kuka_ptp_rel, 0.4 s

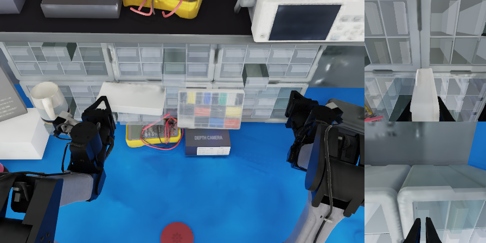R joints -19 109 46 59 -18 88, 496 -341 159, 100 -2 -6, -6 0 -100, 9. L joints -7 83 26 58 -7 -91, 414 207 204, 100 1 0, 0 0 100, 25. Camera -141 -2 820, 63 0 -78, 1 -100 1

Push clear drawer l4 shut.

R: PTP_REL {A1 -0.47, A2 -2.74, A3 -2.23, A4 -0.57, A5 -0.65, A6 0.18}
R: GRIP(24.1)
L: PTP_REL {A1 -0.80, A2 -5.06, A3 -2.49, A4 -2.58, A5 -0.72, A6 0.03}
L: GRIP(0.0)
